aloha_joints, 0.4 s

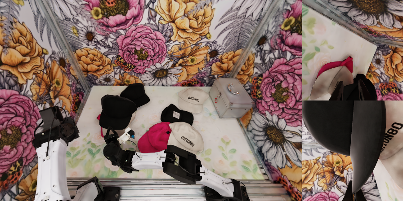R joints 75 146 104 35 52 97, 289 279 139, 92 39 -7, -8 1 -100, 4. L joints 28 61 55 -44 0 -90, 262 441 210, 57 29 -77, 68 36 64, 26. Camera -61 58 795, 64 -1 -76, -1 -100 0
[0.495, 1.061, 0.959, -0.776, 0.008, -1.565, 0.28, 1.314, 2.547, 1.815, 0.617, 0.912, 1.700, 0.05]

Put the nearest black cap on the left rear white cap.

[0.495, 1.061, 0.959, -0.776, 0.008, -1.565, 0.28, 1.332, 2.674, 1.970, 0.569, 0.984, 1.667, 0.00]
